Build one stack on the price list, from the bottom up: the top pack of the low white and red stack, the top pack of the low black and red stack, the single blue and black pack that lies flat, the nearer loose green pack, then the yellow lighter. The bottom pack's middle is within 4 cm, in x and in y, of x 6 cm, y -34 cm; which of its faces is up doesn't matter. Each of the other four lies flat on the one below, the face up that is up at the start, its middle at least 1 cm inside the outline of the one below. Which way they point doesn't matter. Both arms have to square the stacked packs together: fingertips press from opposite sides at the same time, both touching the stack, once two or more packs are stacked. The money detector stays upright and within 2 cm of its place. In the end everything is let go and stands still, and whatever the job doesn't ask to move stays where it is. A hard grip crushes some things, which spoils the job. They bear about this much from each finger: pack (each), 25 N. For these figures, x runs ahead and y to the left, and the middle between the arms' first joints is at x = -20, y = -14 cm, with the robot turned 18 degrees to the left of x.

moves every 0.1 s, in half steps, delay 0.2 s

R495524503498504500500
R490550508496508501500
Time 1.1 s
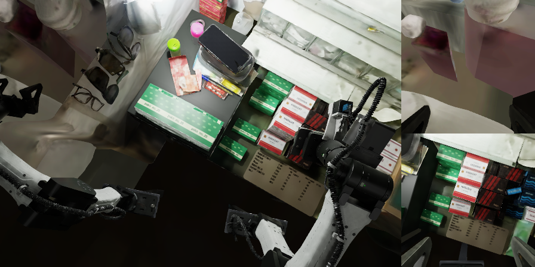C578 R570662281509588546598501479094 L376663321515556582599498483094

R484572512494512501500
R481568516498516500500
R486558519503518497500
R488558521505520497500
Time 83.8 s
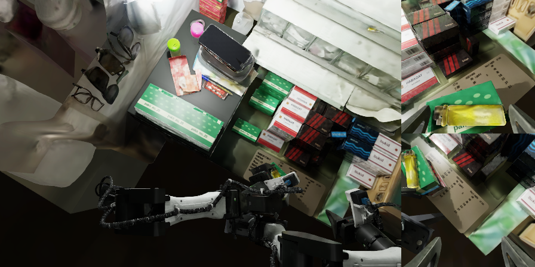C578 R598695235484584552596502527071 L561709256574557536543500410093

hold
L498478500499500496500
L496454501500500490500
L487426495501500484500
L477396491501500475500
L457378483500500471500
L438384477500498473500
L449428480501498484500
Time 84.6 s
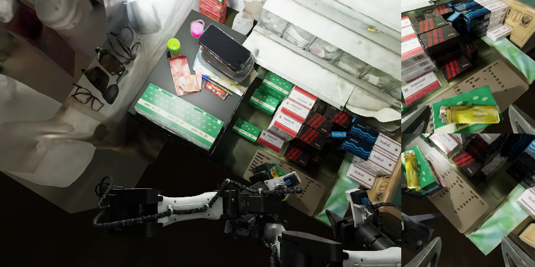C578 R598695235484584552596502527071 L559699256578551536543497410093

L467468491500496492500
L480500502
L480512504
L482510504
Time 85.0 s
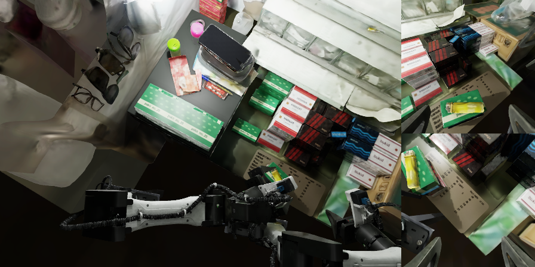C578 R598695235484584552596502527071 L555688253583544535542494409093

L482510504
L486502503
L492492500
L496486499
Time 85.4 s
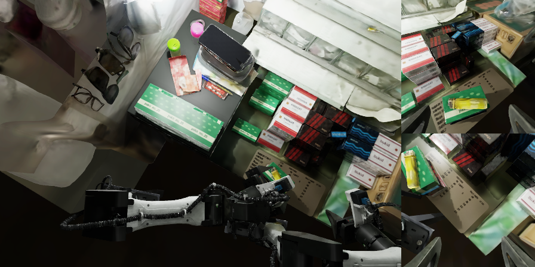C578 R598695235484584552596502527071 L553691253581546537543495410093

L498486498
L500494500
hold
hold
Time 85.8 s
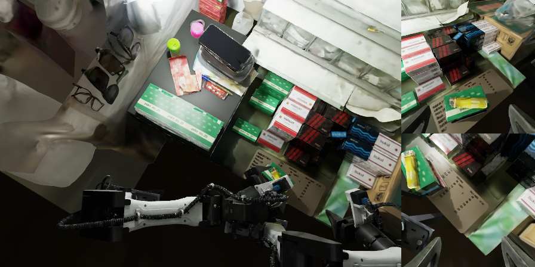C578 R598695235484584552596502527071 L553689253582544537544494410093

hold
hold
hold
hold
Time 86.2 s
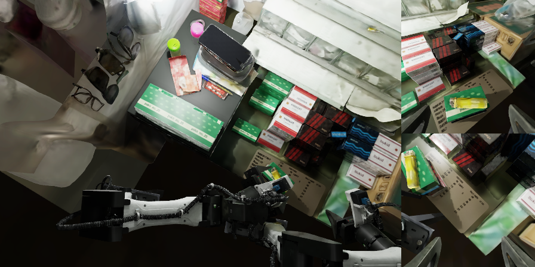C578 R598695235484584552596502527071 L553689253582544537544494410093

hold
hold
hold
hold
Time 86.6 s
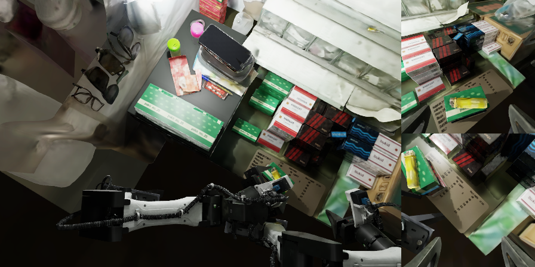C578 R598695235484584552596502527071 L553689253582544537544494410093

hold
hold
hold
hold
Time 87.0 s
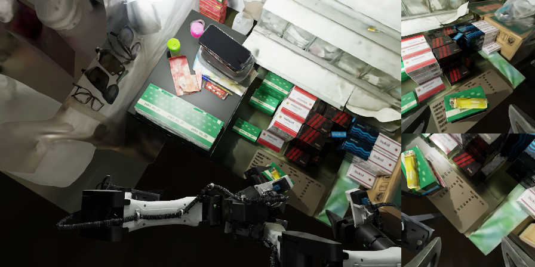C578 R598695235484584552596502527071 L553689253582544537544494410093

done
